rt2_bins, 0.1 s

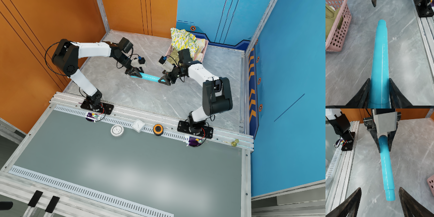R 202 -58 157, 7 80 -59, 100 -9 -2, 71. L 231 83 113, 5 -68 -73, -100 -1 -6, 35. Camera -461 -240 888, 52 14 -84, 26 -97 0

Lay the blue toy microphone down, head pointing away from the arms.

0 128 128 128 128 128 128 62 128 127 129 128 128 126 255
